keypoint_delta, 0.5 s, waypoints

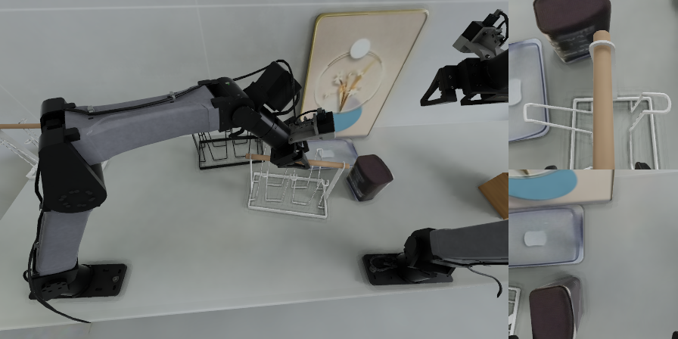R 421 262 383, -3 89 46, 100 2 3, 91. L 126 380 318, 72 69 0, -11 11 -99, 48. Camera 568, 0 81 59, 100 0 0

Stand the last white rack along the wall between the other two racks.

R500500500495500500504500500 L507518498497503504495505496
